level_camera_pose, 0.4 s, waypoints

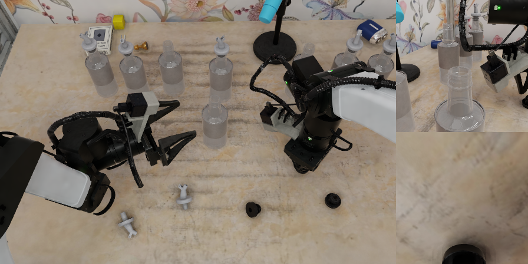R 191 676 342, 1 100 1, 66 -1 75, 34. L -56 573 381, 90 0 43, 43 0 -90, 74. Camera 705, -4 85 52, 100 4 0
R548669336501600501566499575034 L486643345590500543543500410074

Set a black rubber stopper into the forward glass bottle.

R548670335501600500566499575000 L486643345590500543543500410075
